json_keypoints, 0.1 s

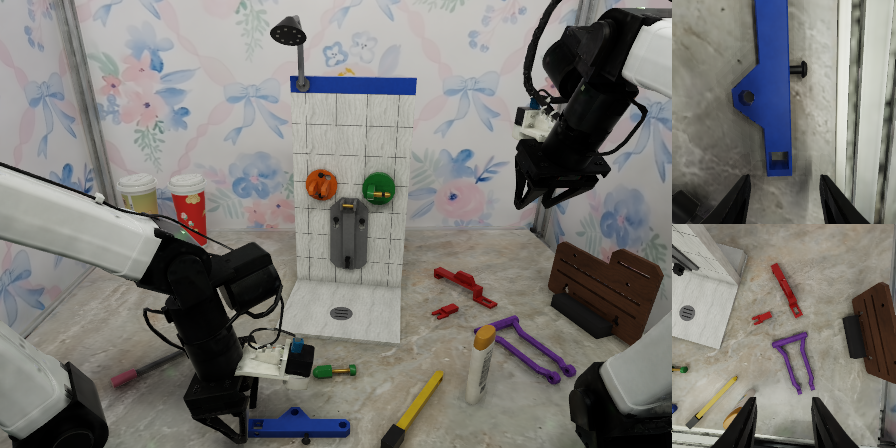R 251 -288 274, 46 6 -88, 11 -99 -1, 39. L 89 126 33, -3 -24 -97, -100 5 2, 50. Camera -317 18 484, 92 -2 -40, -2 -100 1
{"right": {"points": [195.4, -294.3, 380.2, 247.8, -258.1, 274.3, 254.2, -317.1, 273.9]}, "left": {"points": [92.6, 155.5, 149.1, 54.3, 128.2, 33.4, 123.8, 124.6, 32.2]}}

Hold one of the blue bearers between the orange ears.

{"right": {"points": [195.4, -294.3, 380.2, 247.8, -257.8, 274.3, 254.3, -317.4, 273.9]}, "left": {"points": [94.5, 150.4, 140.2, 58.8, 121.7, 24.1, 127.4, 120.0, 23.7]}}
